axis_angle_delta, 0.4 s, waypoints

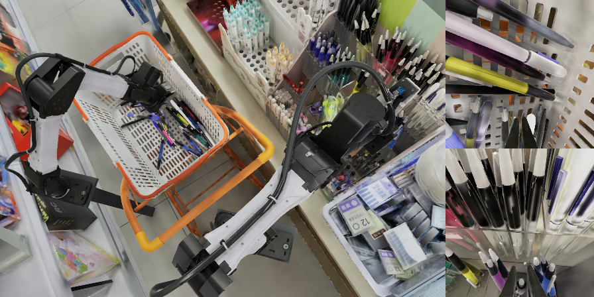R 302 -532 290, 68 -60 -43, -66 -76 2, 10. L 405 135 -136, 30 -10 -95, 80 -51 31, 2. Camera -11 -356 907, 25 20 -95, 25 -96 -14

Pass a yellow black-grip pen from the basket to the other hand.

right position: -0.2 0.4 -0.7; rotation: 0.87 -0.47 0.14 0.7; gripper: 0.0
left position: 0.0 -0.1 -1.1; rotation: 0.33 0.94 -0.03 1.2; gripper: 0.1
